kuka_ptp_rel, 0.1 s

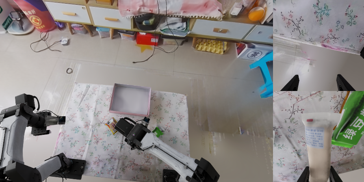R joints 60 96 75 -69 1 81, 152 -56 111, 1 -1 -100, -37 -93 0, 33. L joints 29 76 59 -74 0 105, 180 410 124, -1 0 -100, -97 -24 0, 62. Camera 70 -48 920, 41 3 -91, 10 -99 2

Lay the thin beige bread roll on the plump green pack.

R: PTP_REL {A1 -2.15, A2 -1.62, A3 -1.98, A4 0.35, A5 0.02, A6 0.33}
R: GRIP(30.6)
L: GRIP(63.1)
